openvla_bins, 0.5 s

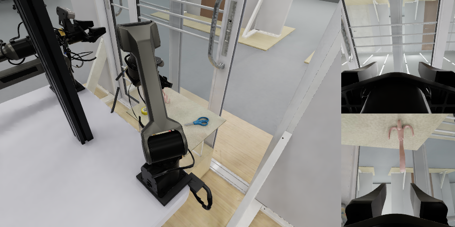R -41 -149 970, 41 -6 91, -85 -37 36, 39. L -302 -352 849, 70 -48 52, -71 -50 50, 86. Camera 1276, 1 -75 -66

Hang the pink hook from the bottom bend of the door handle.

121 132 134 127 128 130 114 128 128 128 128 128 128 255
